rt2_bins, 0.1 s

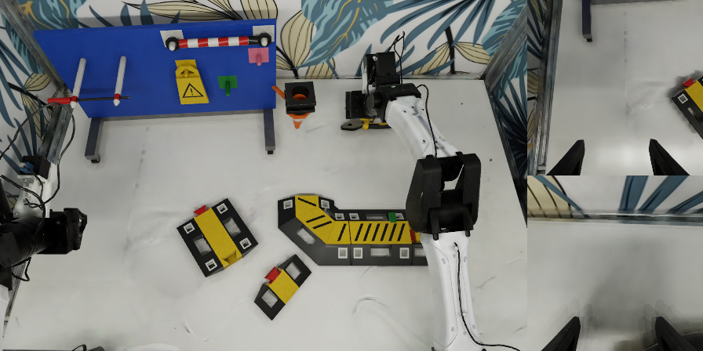R 644 -236 21, 57 2 -82, 3 -100 0, 67. L 252 357 218, 57 -1 -82, -1 -100 0, 58. Camera -10 -2 861, 48 2 -88, 1 -100 -2

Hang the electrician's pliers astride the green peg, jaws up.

0 128 128 128 128 128 128 70 128 128 128 128 128 128 91
